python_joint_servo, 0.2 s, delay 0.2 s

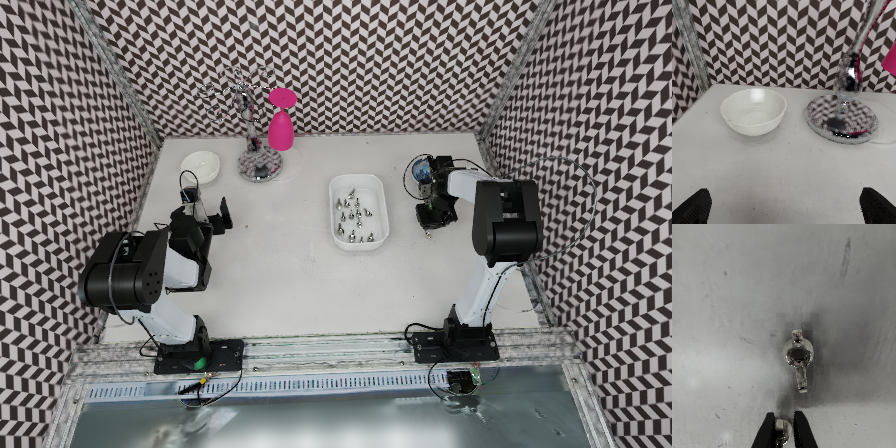R joints 0 107 65 -42 -1 -8, 340 -303 22, 9 1 -100, 13 -99 0, 14. L joints 0 91 13 68 -3 -2, 372 317 122, 98 6 -19, 7 -100 3, 91. Camera -184 -2 891, 53 -3 -85, -4 -100 1
right.servo_j([-0.002, 1.865, 1.129, -0.729, -0.011, -0.135])
right.gripper.move(0.014)
left.servo_j([0.000, 1.587, 0.230, 1.184, -0.060, -0.032])
left.gripper.move(0.091)

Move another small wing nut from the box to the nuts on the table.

right.servo_j([0.016, 1.832, 1.170, -0.807, -0.010, -0.115])
right.gripper.move(0.012)
